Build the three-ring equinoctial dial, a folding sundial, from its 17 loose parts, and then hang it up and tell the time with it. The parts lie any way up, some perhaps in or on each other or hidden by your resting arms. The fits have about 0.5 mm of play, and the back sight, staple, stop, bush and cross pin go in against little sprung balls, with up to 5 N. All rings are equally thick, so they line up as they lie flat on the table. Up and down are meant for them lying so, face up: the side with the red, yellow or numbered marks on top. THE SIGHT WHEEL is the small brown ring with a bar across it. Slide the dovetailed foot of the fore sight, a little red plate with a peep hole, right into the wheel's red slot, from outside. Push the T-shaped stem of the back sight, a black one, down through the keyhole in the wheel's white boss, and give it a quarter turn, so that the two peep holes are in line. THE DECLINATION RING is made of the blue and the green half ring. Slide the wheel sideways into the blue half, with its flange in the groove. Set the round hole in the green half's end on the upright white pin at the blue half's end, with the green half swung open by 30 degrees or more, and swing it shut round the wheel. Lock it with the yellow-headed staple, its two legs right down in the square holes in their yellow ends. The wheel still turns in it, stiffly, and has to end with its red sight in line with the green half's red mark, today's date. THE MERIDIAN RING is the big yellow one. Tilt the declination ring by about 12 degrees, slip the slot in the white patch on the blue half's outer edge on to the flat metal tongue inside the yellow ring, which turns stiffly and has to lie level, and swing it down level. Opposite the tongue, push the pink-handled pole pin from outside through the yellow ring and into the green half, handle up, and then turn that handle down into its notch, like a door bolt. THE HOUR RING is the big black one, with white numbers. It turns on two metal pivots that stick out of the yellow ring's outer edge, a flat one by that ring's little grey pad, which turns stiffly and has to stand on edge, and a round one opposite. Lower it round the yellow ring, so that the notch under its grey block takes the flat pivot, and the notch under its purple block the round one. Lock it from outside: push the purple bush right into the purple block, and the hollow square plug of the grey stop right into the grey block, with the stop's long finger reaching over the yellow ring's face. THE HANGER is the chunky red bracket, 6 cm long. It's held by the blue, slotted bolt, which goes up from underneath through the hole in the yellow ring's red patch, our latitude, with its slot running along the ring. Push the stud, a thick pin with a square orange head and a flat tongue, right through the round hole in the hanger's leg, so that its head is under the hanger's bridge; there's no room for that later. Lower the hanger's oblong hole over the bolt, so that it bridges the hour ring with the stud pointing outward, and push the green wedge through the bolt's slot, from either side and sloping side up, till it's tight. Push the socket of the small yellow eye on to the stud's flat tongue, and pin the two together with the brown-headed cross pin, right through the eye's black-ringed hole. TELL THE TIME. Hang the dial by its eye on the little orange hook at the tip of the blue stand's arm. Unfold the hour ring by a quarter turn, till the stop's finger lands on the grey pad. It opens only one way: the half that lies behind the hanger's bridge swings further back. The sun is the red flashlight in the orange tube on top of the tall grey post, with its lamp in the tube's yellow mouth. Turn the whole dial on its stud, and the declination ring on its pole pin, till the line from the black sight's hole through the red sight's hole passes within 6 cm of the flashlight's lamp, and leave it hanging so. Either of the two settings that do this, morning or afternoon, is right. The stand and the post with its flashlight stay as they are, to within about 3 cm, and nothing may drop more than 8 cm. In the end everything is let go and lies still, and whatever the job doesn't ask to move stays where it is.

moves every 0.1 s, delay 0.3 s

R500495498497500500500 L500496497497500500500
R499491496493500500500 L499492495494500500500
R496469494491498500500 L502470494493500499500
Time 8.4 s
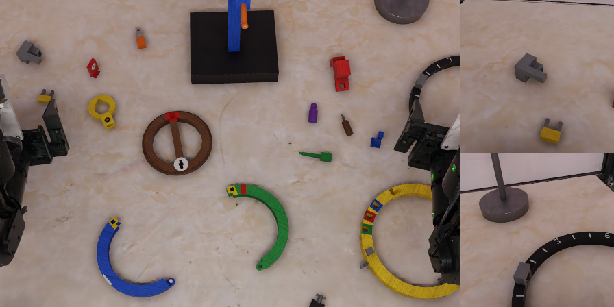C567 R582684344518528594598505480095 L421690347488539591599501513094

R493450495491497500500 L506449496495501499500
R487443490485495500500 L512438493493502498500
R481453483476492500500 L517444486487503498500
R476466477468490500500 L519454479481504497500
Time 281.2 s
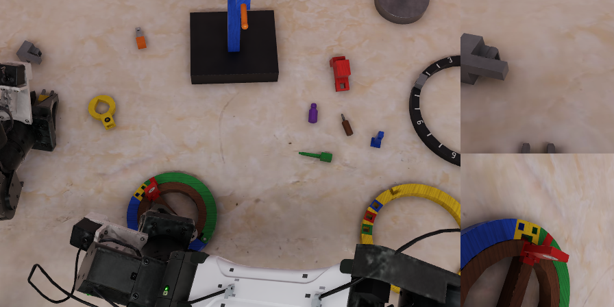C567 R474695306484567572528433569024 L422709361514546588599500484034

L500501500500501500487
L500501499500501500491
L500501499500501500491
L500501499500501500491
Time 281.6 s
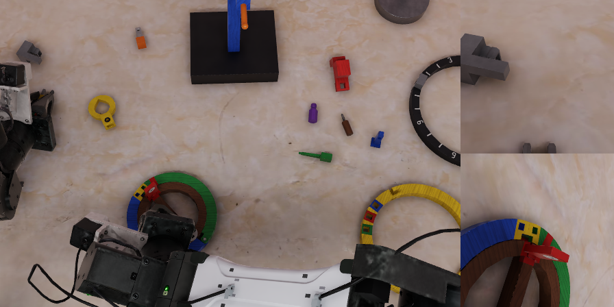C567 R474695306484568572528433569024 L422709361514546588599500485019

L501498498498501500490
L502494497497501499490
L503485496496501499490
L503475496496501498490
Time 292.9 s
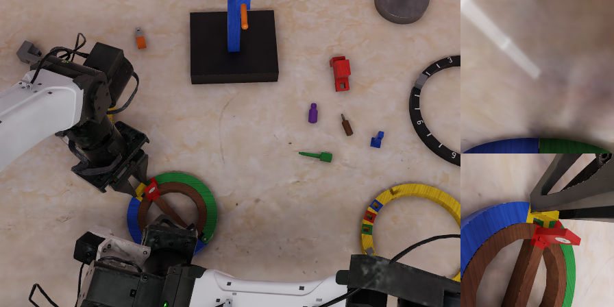C567 R477697301487566574524430567024 L465706320527594479559501581019

R518474462498498509500
R518481468497498508500
R521483468496498507500
R522485467495497507500
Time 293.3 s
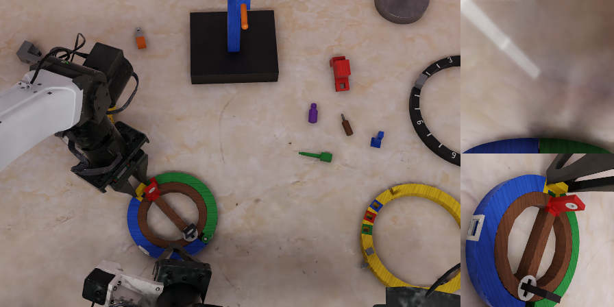C567 R481691289482565574523430568024 L465706320527594479559501581019

R520487469494498507500
R523489468493497507500 L500500501500501500516
R525491468492497507500 L500500500500501500516
R525493472493497505500 L500500500500501500512
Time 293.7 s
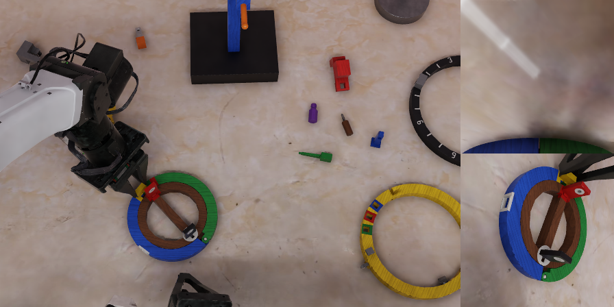C567 R486687278475566570524434571024 L465706320528594479559501581019

R528493474491497505500
R533494476490497504500 L499499501
R529496483492498503500 L499499501
R526496503492503501500 L499499502
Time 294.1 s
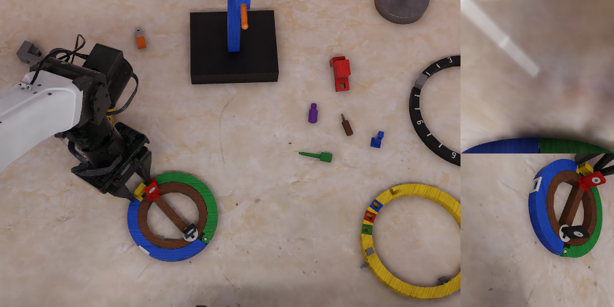C567 R491684268467569565523440576024 L465706319528593478559501581033

R524499523492509498500 L499499501
R525500532492511497500 L499499502
R528499534492511497500 L496495501
R529500532491509497500 L494492501499500502500
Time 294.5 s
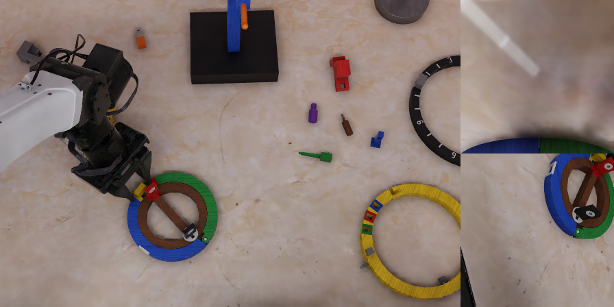C567 R498682264464573558524446581024 L465706319528593478559501581033

R530500532491509497500 L493489501
R532500531490509497500 L492484503
R534500528490509497500 L490481505500499502500
R535501525490508498500 L488478506
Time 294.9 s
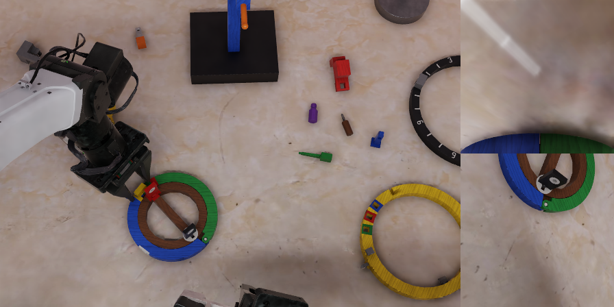C567 R506682276474578557535452581024 L465705319528593478559501580033

R537501522490508499500 L494478502503500504500
R539501520490508500500 L501478496505501506500
R538500517490508501500 L506477493507502508500
R539500514490508502500 L515477488510504510500
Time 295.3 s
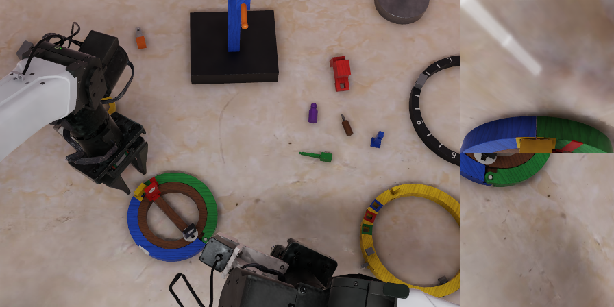C567 R515681287482582554545459579024 L464701321528593477559502581033

R539500512490508503500 L520481485511505512500
R537501508490507503500 L519485484511504512500
R538501505491507504500 L519488482511504512493
R539501503491508505500 L518489482512503513493
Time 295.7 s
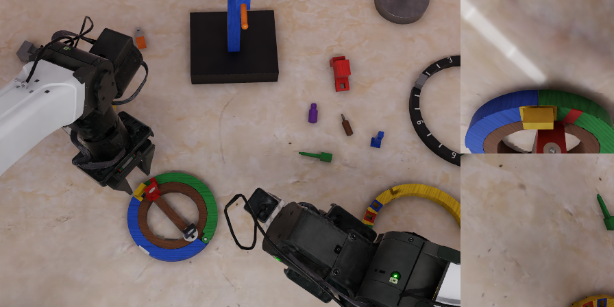C567 R529680296488587548559468574024 L467696318520596482564501577033

R534501500492506505500 L516490485511502511500
R534499497493507507500 L512491488510501509500
R535500495493508509500 L508491492509500508500
R529500493494506508500 L503491497508499506500
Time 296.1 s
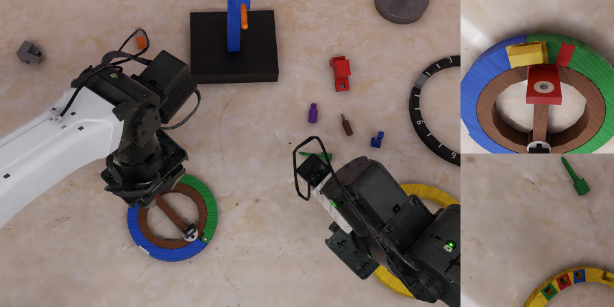C567 R542678301490590543571476566024 L476693311508599490572501570027

R529499491496507509500 L500491500507498504500
R527499489496506510500 L498491503505497501500
R522500489497505509500 L497491505505497500500
R519500489499505509500 L498491504504497500500
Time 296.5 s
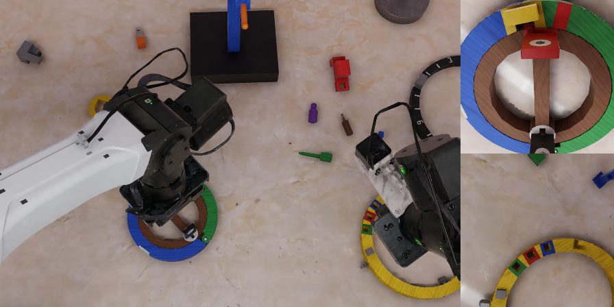C567 R555677303490591541581484556024 L480693307500600495575503567027

R514501489499503508500 L498491504504498500500
R517501490500505508500 L498492503503498500500
R511503495500502507500 L499495503
R506506498499499506500 L500497502
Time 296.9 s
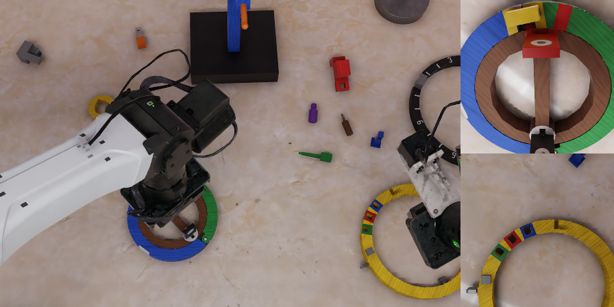C567 R564676301487590542588491546024 L480692307499600497574503567027

R501508500498497505500
R498508502498496504500
R495509502498496503500
R495509504498496502500
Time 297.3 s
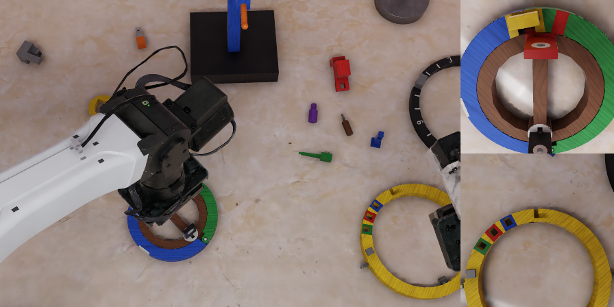C567 R570675301486589544592495539024 L480690308499600499573501568027

R496509504499496502500
R496509505499496502500
R496506503500497503500
R496503502501498503500
